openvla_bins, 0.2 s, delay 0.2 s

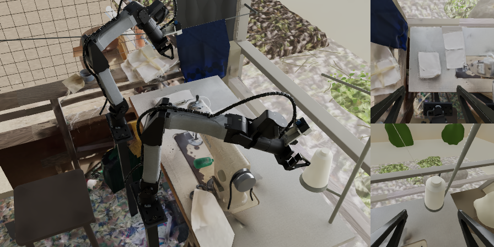R 367 92 1099, 88 26 40, 16 65 -75, 93. L -78 -317 1523, 46 52 72, 39 62 -68, 93. Camera 1100, 0 -75 -66

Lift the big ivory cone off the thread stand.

128 128 128 128 128 128 255 128 128 128 128 128 128 255
